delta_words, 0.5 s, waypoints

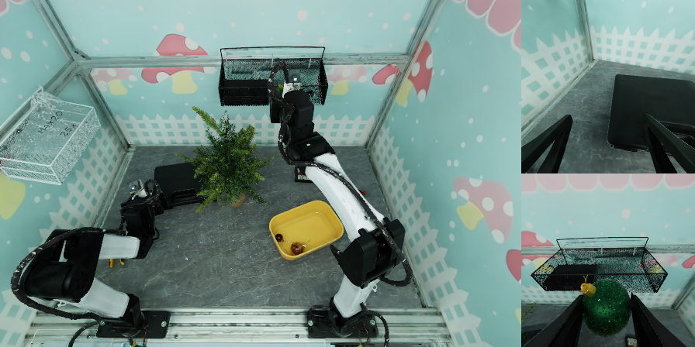R 75 428 633, -4 5 100, 100 1 3, 55. L -411 762 511, -33 27 90, 94 0 34, 91. Camera 873, 0 78 63, 100 0 0

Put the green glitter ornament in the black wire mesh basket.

R left 39 up 29 away 86 tipaway 12 tipright 1 close 7 L right 0
